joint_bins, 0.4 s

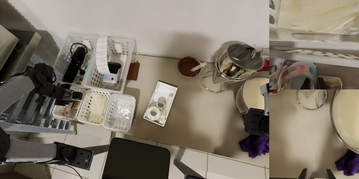R joints -8 70 70 -65 -3 -8, 273 -336 203, 41 0 -91, 0 -100 0, 26. L joints 22 96 57 -56 23 112, 259 351 42, 7 -38 -92, -100 -4 -6, 12. Camera 140 -34 671, 33 16 -93, 20 -98 -10

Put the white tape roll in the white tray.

128 128 128 128 128 128 74 130 117 150 81 125 130 18
